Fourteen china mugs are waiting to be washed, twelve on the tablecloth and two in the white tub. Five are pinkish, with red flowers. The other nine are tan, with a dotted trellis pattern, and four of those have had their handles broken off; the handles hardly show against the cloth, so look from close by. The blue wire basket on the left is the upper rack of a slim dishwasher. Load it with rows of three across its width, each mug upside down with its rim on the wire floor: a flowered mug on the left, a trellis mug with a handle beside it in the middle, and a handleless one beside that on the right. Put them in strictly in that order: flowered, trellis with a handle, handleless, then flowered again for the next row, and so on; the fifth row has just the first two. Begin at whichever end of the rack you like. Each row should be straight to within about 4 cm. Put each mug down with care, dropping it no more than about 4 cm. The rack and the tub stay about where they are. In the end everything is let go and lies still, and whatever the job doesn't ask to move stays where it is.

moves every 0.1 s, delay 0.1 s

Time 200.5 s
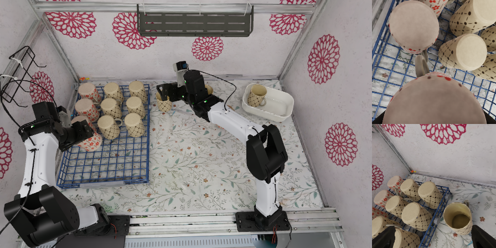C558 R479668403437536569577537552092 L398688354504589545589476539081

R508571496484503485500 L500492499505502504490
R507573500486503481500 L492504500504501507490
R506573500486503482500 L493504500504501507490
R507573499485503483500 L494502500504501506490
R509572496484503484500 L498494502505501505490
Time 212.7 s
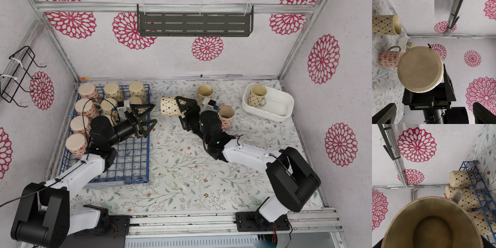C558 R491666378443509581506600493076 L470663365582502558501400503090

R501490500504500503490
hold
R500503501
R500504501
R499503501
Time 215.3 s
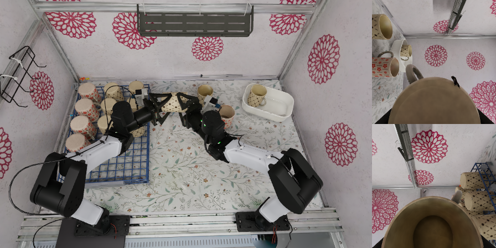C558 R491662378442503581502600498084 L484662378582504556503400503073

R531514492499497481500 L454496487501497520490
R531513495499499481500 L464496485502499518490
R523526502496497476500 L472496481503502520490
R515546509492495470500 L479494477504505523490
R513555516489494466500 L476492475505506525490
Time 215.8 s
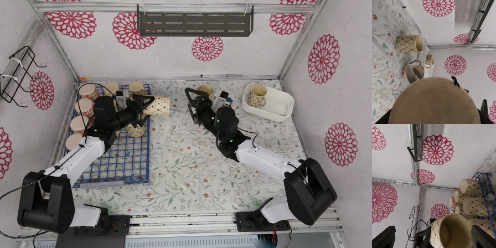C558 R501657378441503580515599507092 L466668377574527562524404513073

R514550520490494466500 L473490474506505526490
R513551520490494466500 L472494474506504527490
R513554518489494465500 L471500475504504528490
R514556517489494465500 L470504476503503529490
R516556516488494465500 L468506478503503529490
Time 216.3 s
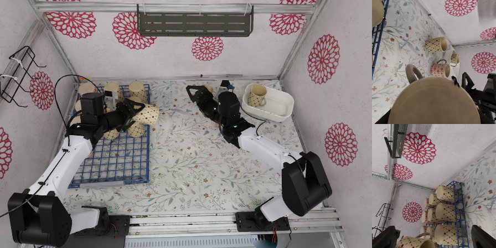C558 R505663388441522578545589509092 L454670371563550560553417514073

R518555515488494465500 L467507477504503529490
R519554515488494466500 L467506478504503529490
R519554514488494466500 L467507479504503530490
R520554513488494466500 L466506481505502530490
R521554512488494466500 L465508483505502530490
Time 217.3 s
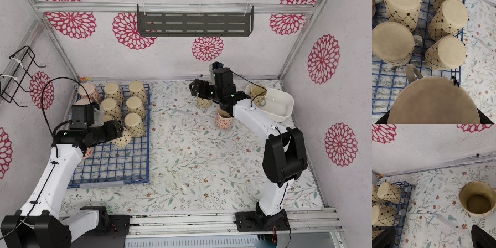C558 R514677408458555572588543519092 L428685357516581556594470517073

R524546502488498473500 L470531500503501520490
R522541498488500478500 L479519505506501515490
R521539497488500480500 L483515509507501513490
R521538497488500481500 L486513511508501511490
R519537498489500482500 L487515511507501509490
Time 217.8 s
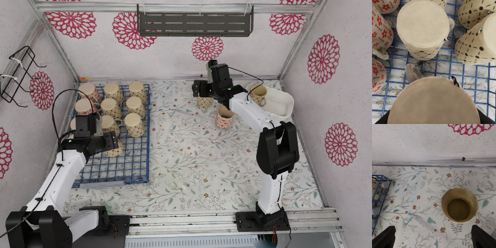C558 R517681413468563571595524522092 L419698354500585552598489518073

R519537497488501483500 L488515509505501508490
R518536494488501485500 L490510509505501507490
R517534493488502486500 L492506509506501507490
R517533492488502488500 L494504508506501506490
R517533493489502487500 L495504507506501505490
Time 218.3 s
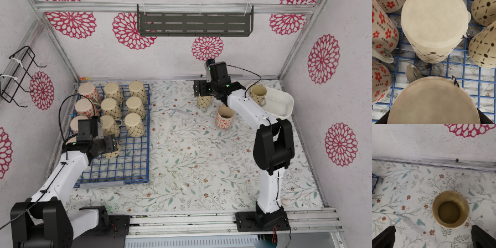C558 R519684416473566570596513524092 L415705355495585553598495517073

R517534494489501487500 L496505506505501504490
R517535495488501486500 L497505506505501503490
R517535495488501486500 L497506506504500503490
R516533493488502488500 L498503505504500503490
R515532489488502490500 L498502503504500503490
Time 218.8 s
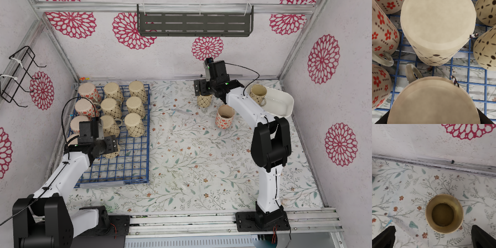C558 R520685418477567571597507525092 L414707356494584554598497517073

R514531488488503491500 L499502501503501502490
R514530488489503492500 L499502500502501502490
R513529488489503492500 L499502499
R512529488489502493500 L500502499
R511528488489502494500 L500502499
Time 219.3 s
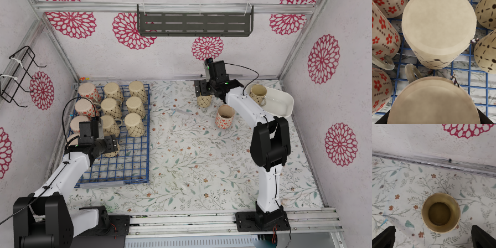C558 R522686418480569570597503524092 L414707358493582556599497517073

R509523489491501495500 L500502498
R506515491493501497500 L501502497
R504508494496500498500 L501502497
R501504496 L501501497
R500502498 L500501497
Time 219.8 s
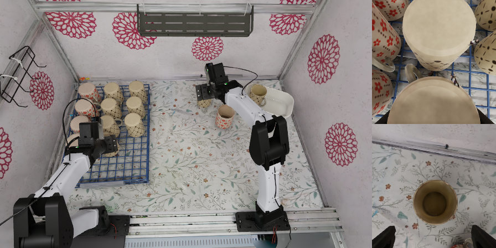C558 R524692416485575564597500523092 L414708358492581558599498516073

L500501497
L500502497
L500501497
L500501497
L500501498
L500501498
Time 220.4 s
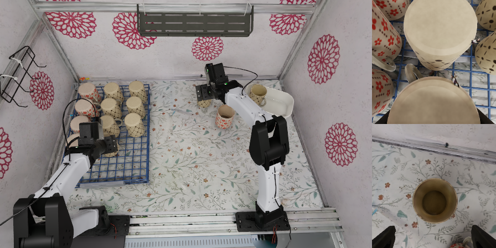C558 R524693416485576564597500523092 L413708358492581558599498517073

hold
hold
hold
hold
hold
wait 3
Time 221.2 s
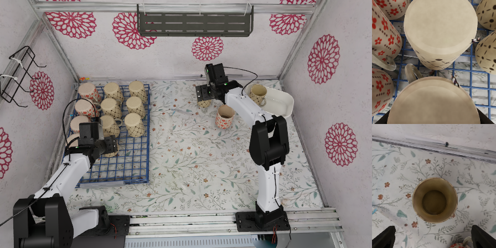C558 R525693416485576564597500523092 L413708357492582557599498517073

R499508504501500501500 L500501499499500500519
R499517508502500501500 L500501499499500500519
R500530511 L500501499499500500517
R500540514 L500499503
R499542519499500500500 L501490504
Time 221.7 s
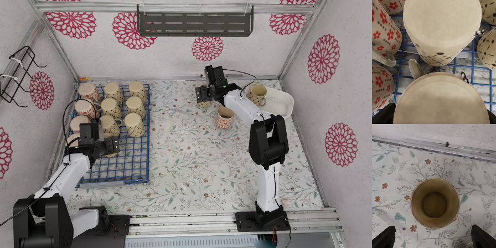C558 R524698417485575565597500523092 L413709356491583555599499517090

R497538524498500500500 L501483504
R494522529 L501471500
R493503533 L502460498503500500500
R494490525503500502500 L506458494504501497500
R496487514 L510462490502501494500
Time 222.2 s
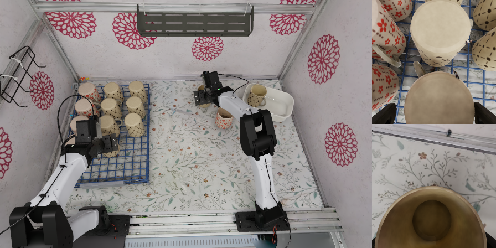C558 R523712426487576563598499522092 L413701356491582557599499517090

R498494504 L517475492501503489500
L522484497501504485500
R499502500 L526489502502505482500
L528488505503505480500
L529483508505505479500
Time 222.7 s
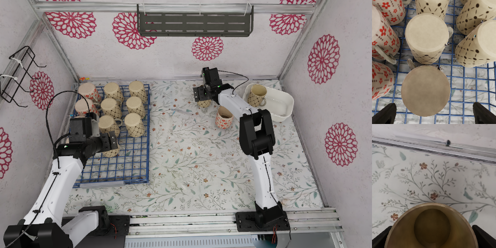C558 R523710428486575564598499522092 L418693353501581558598488514090

L529480510506505479500
R499500500500500500460 L528479510507504479500
R500499500500500500460 L527479511507504478500
R500490503500500500460 L527477513508504478500
R499480506500500500460 L527476514509504478500
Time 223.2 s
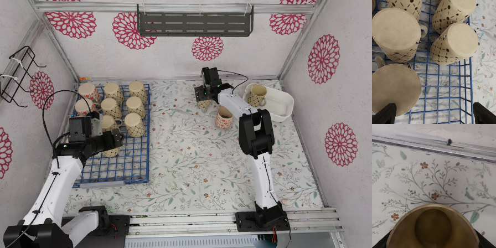C558 R523710428486576563597500522077 L427691354521578559594467510090

R498468498501500504460 L526476513509504480500
R497456489502500508490 L524478512509504481500
R497449484504501510490 L521481510508504483500
R494439474504501514490 L521483509507505484500
R490430471506501518490 L520485507506505484500
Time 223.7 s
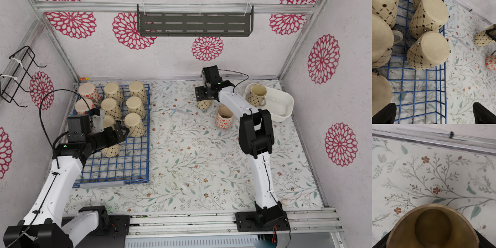C558 R523709425484580558597504522077 L434686357537568563585448506090

R490432481509501516490 L516487506505504488500
R489429485511502518490 L516489506505504488500
R484434486511502522490 L519487506506504486500
R480439481510502527490 L523486507506505483500
R476438481510502531490 L526483507507506481500
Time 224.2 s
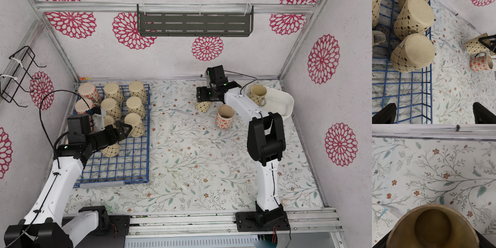C558 R522701416475579556597517519077 L438683358546562564579439503090

R473434482511503534490 L528480508508507480500
R471430484513503535490 L530480508508507479500
R470427484514503536490 L530479508508507479500
R474432491514501528490 L523482506507506484500
R472432490514500529490 L522482506507506484500
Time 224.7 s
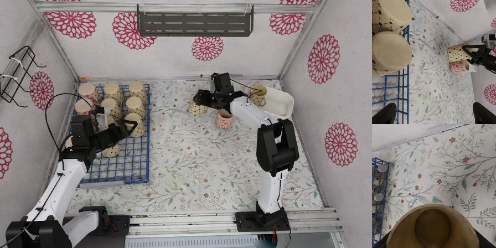C558 R516696405455570555587548510077 L446679360560547565564423497090

R470432486514500531490 L523482506507507483500
R469432479513501534490 L527482506507508481500
R473435484514500527490 L522484505506507485500
R472429486515499529490 L521481505507506484500
R473426485516500531490 L522479505508506483500
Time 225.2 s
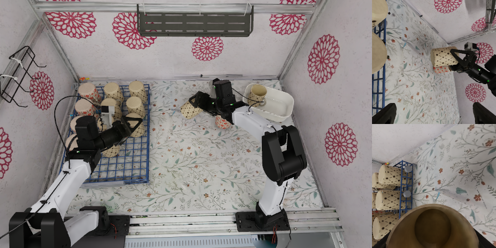C558 R510691398442558557573568504077 L452677362569534564549413493090

R479432487515500526490 L519483503507506487500
R477430483515500528490 L520482502507506486500
R475427481515500531490 L521479503508506484500
R480431484515499527490 L518482501507506487500
R478428481515499529490 L519483501507506486500
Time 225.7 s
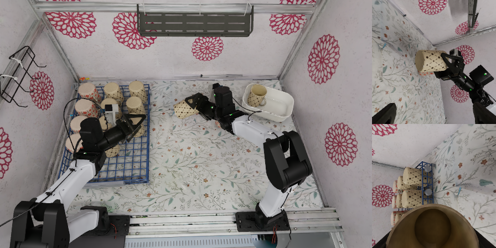C558 R504687392433545560556583500077 L458674364575520564535407488090

R484430488517499523490 L513482500507505490500
R483429482516500527490 L517481500508506487500
R481427479516501529490 L518482501507506486500
R485430482516500525490 L516485499507505489500
R489432487516501521490 L511486498506504491500
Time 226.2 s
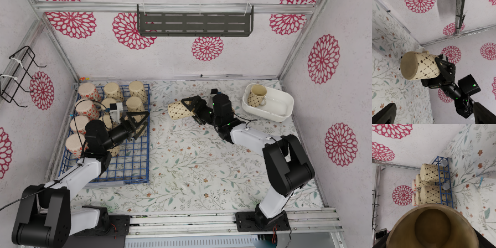C558 R498683387427531561538592498077 L463671365578508561522404485090

R493430489517502522490 L510483498507504491500
R494431486517503523490 L511484499507504491500
R492434482516502523490 L513489499506504491500
R492434483516502522490 L511489498506503491500
R495433486516502520490 L508489498506502493500
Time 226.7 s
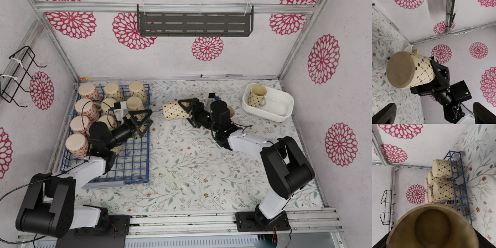C558 R494680383424521562525597498077 L467668366581499559512402481090

R498433488516502520490 L506488498506502493500
R500435488516503519490 L506489499505502494500
R500436486516503519490 L507491499505502494500
R499438485516502519490 L507492499504502494500
R500438486516502517490 L506492498505502495500
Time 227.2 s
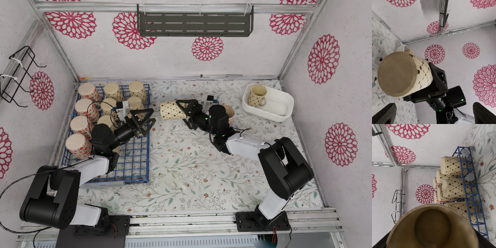C558 R491677381424514563516599497077 L469667366581492558505402479090

R502439488516502516490 L504492498504501496500
R504441490515502514490 L502493498504501498500
R504443491515502513490 L502495498504501498500
R504444491515501512490 L502495498504501499500
R504444490515501511490 L502496498504501499500
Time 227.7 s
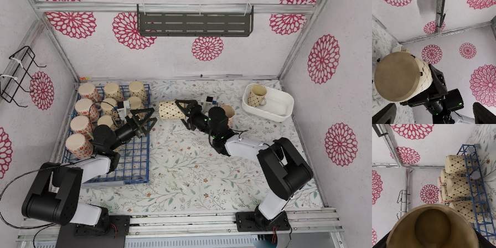C558 R491675380424510564511599498077 L470666366581489557502402478090

R504446491515501511490 L502497498
R503455493513500509490 L501499498
R502469496510500507490
R501485499506500504490
R500496501503500502490 L500502499
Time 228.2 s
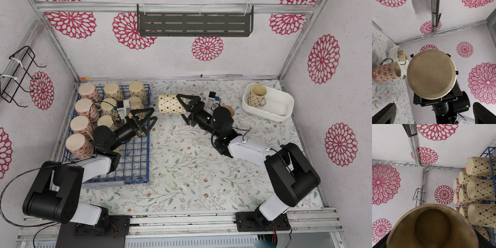C558 R491662378424495565502600509077 L470664366582486556501403475090

L500502500
R500503501
R500505501
R500506502
R499506502
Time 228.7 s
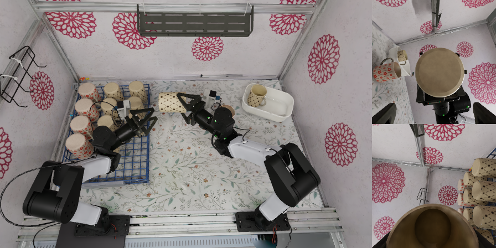C558 R491660377424492565500599512077 L470664366582486556501403475090

R499505502
R499505502
R499505502 L507500502498499500500
R499505502 L513499505498498500500
R499504502 L521497508
R500503501 L524492513
L522489521501497500500
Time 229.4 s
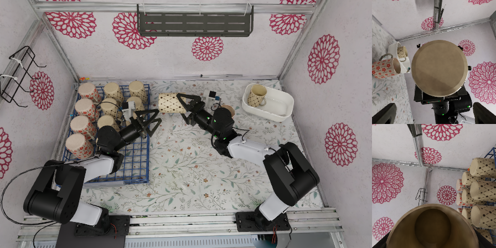C558 R491661378424493565501599511077 L476665365583488555501403478090

L520488526501497501500
L513489530501497501500
L509489530502497501500
L504491525502498501500
L501491520502498501500
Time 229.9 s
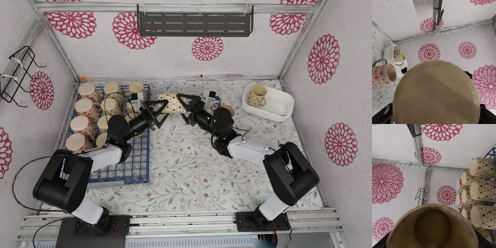C558 R491661378424493565501599511077 L483662374583488555500402478090

L499492513502498500500
L499493508503498500500
L498494506
L498494506502498500500
L498492505503498500460
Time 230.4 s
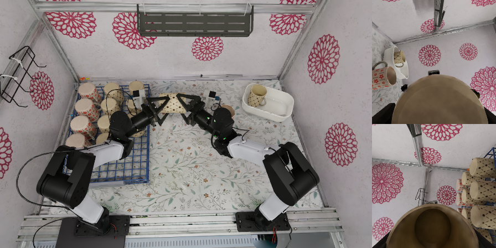C558 R491661378424493565501599511077 L484662376583488555501402478090

L498492505503498500460
L498495505502498501460
R500498500 L498495505502498500460
R510502495500500496516 L489497502503499505460
R521506490500499492516 L479501500503499509490
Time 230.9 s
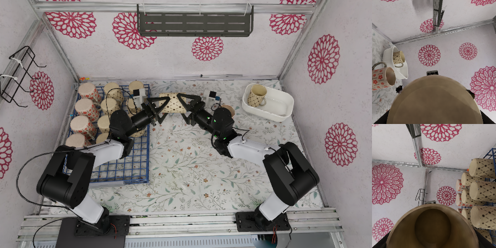C558 R492661378425493565500599511077 L484661377583488554501403478075

R532511484501498486515 L468506496504500516490
R542514482501498482500 L460504492506501520490
R534510485502498484500 L469502489506502517490
R522525490497495480500 L481501481507507518490
R515544496492494475500 L490500476508510520490
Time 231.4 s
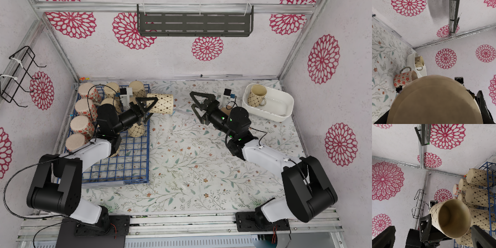C558 R505656375425494566509598520092 L470667379580505559521404480075

R515553499490494472500 L490499474509512524490
R518545500491494472500 L486493477512511525490
R519535498494494472500 L484492479513511525490
R518531496495493473500 L485496477512512525490
R519533495494493473500 L486500476510512526490
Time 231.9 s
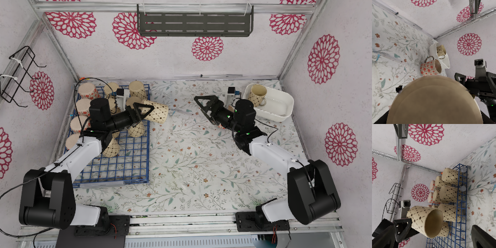C558 R512666378425516564535592518092 L463673375579529554548416475075

R520536495493493473500 L486502476509512526490
R521537494492493472500 L484500477509511526490
R522538494492493472500 L483499479510510526490
R522541493491494472500 L481499480510509526490
R522544493490494473500 L481499481510509525490
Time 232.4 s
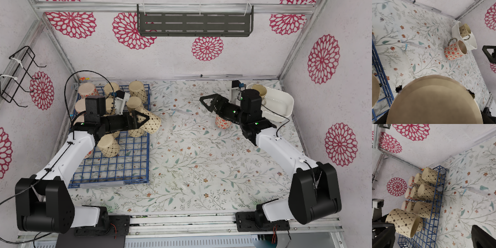C558 R520668381430534563558578524092 L456679369570553548571438466075

R523548494489495472500 L481499483509508525490
R525548495489496472500 L480498484510508525490
R527545495489496472500 L480497485510508525490
R528543494490496472500 L481496486510508525490
R528542493490496472500 L481496487510507525490
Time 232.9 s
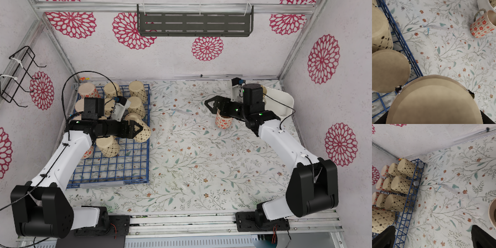C558 R527675383440552561577558527092 L448685363552573545584466458075

R528542492490496473500 L482496488510507525490
R528542492490496473500 L488506490509507522490
R529541493490496473500 L494517491508506518490
R527538492489497474500 L500529494506505511490
R525535491489497477500 L504530497505503505490
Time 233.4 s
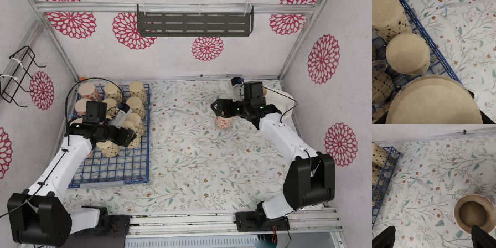C558 R536681386455566560589534530092 L441691359531583546587495451075

R522532489489498480500 L507521504507502500490
R518530487489498484500 L510509510509501498490
R517529488489498485500 L511506511509501497490
R517528488490498486500 L511506509507501496490
R516527489490498486500 L510507507506501496490
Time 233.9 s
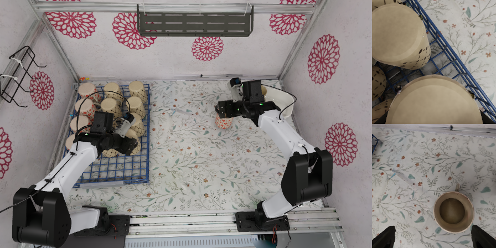C558 R541685388467573560593517531092 L440702357527585546586500449075

R515527488489499488500 L510506506505501496490
R514527488489499489500 L510504505505501496490
R514526488489499489500 L510503505505501496490
R514526488489499489500 L509503504504501496490
R514525488489499488500 L509504504504500496490
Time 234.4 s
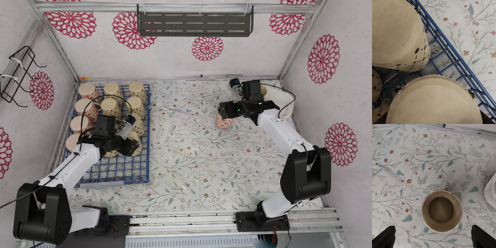C558 R545687389474576560594506532092 L441706358527584547586501449075

R512524487489499490500 L508503503503500496490
R509522486489499493500 L507502501502500496490
R507521485489499495500 L507501500501500496490
R506521485489500496500 L506501500501500496490
R506521485489500496500 L506501500501500496490
